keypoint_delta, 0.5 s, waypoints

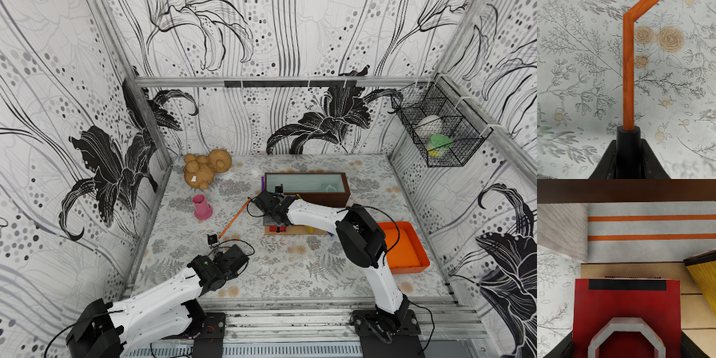R 37 857 515, 2 86 50, 100 0 -3, 68. L -159 843 305, -9 88 46, 96 -5 28, 17. Camera 908, 0 77 64, 100 0 0

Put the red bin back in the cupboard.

R501498499483500500512500501 L501500500483500496514498505
